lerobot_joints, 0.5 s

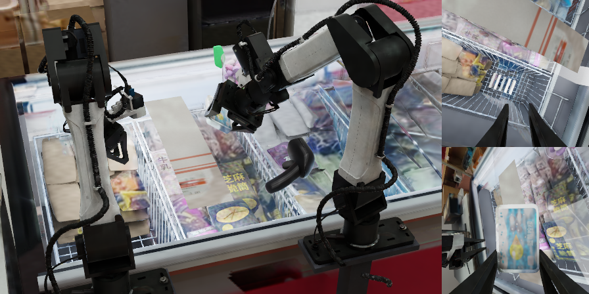R joints 19 88 45 -5 -10 46, 361 -77 512, 57 38 -73, -21 -79 -58, 60. L joints -2 115 77 -49 26 64, 372 145 456, 3 -44 -90, -92 -37 15, 30. Camera -874 312 1351, 78 -25 -58, -30 -95 0
{"right_j1.pos": 18.8, "right_j2.pos": 87.5, "right_j3.pos": 45.2, "right_j4.pos": -5.4, "right_j5.pos": -10.1, "right_j6.pos": 46.4, "right_grip.pos": 64, "left_j1.pos": -1.8, "left_j2.pos": 115.3, "left_j3.pos": 77.3, "left_j4.pos": -48.9, "left_j5.pos": 26.0, "left_j6.pos": 64.2, "left_grip.pos": 32}

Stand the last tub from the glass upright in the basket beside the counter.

{"right_j1.pos": 32.7, "right_j2.pos": 88.6, "right_j3.pos": 44.0, "right_j4.pos": 10.1, "right_j5.pos": -2.1, "right_j6.pos": 64.8, "right_grip.pos": 60, "left_j1.pos": -3.0, "left_j2.pos": 113.0, "left_j3.pos": 84.7, "left_j4.pos": -55.1, "left_j5.pos": 32.2, "left_j6.pos": 45.3, "left_grip.pos": 32}
